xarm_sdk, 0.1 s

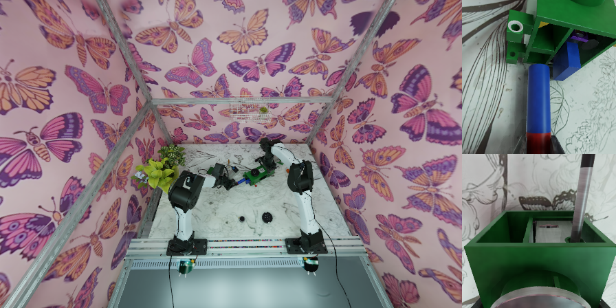R 450 -164 58, 1 -2 -100, -87 -49 0, 72. L 359 46 27, 22 -72 -66, -84 -48 25, 20. Camera -114 77 889, 65 0 -76, -1 -100 0
right.set_servo_cartesian([450.4, -163.7, 58.0, 179.9, -1.0, -60.7])
right.set_gripper_position(664)
left.set_servo_cartesian([358.6, 46.3, 27.1, 159.6, -45.1, -45.6])
left.set_gripper_position(181)

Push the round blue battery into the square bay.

right.set_servo_cartesian([448.6, -160.9, 57.8, 179.7, 0.2, -60.1])
right.set_gripper_position(292)
left.set_servo_cartesian([361.9, 41.3, 23.4, 158.9, -45.8, -45.0])
left.set_gripper_position(0)
